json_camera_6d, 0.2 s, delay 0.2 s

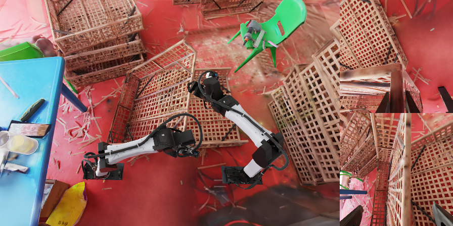R 142 -137 927, -36 -43 83, 82 29 50, 92. L 37 161 834, 22 26 94, -38 91 -16, 19. Camera 1314, 0 -38 -92
{"right": {"position": [0.142, -0.137, 0.927], "rotation": [0.454, -0.856, -0.248, 0.816, 0.289, 0.500], "gripper": 0.092}, "left": {"position": [0.037, 0.161, 0.834], "rotation": [0.899, 0.324, -0.294, -0.380, 0.911, -0.159], "gripper": 0.019}}

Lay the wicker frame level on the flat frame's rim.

{"right": {"position": [0.138, -0.135, 0.943], "rotation": [0.468, -0.850, -0.242, 0.808, 0.301, 0.507], "gripper": 0.084}, "left": {"position": [0.030, 0.134, 0.829], "rotation": [0.909, 0.331, -0.255, -0.358, 0.931, -0.070], "gripper": 0.000}}
